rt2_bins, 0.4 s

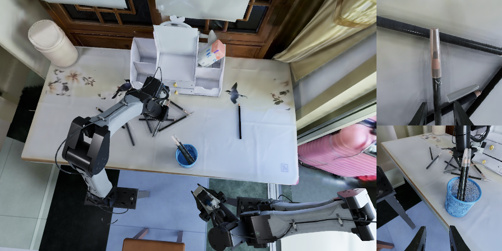R 53 -32 151, 60 68 -42, 76 -64 4, 30. L 362 135 21, 11 -26 -96, -31 -92 21, 33. Camera 51 0 885, 30 2 -95, 8 -100 0

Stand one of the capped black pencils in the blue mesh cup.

0 124 128 128 127 129 129 173 128 128 128 128 128 128 160
